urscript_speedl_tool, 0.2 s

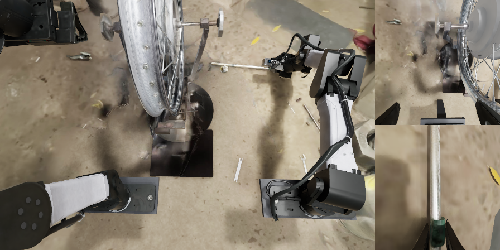R 345 838 596, -40 78 48, 13 -47 87, 19. L -260 289 292, 2 89 45, 100 -2 -2, 92. Camera 857, -6 93 36, 100 6 0

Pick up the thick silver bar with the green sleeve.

speedl(in_tool([0.017, -0.040, -0.016, 0.24, 0.04, 0.03]), a=5) # right
rq_move(255) # right
speedl(in_tool([0.000, 0.000, 0.000, 0.00, 0.00, 0.00]), a=5) # left
rq_move(0) # left
